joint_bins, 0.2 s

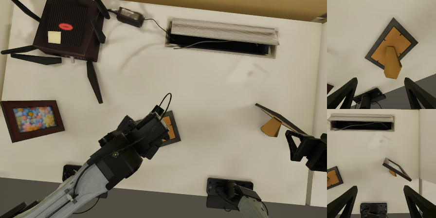R joints -13 78 98 -84 -5 -12, 275 -358 306, 46 -1 -89, 0 -100 2, 92. L joints -47 96 86 -76 0 -16, 218 80 157, 4 -5 -100, -51 -86 3, 92. Camera 298 25 707, 2 -2 -100, 10 -99 2

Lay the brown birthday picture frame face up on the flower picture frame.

128 128 128 128 128 128 255 114 142 123 137 128 126 255
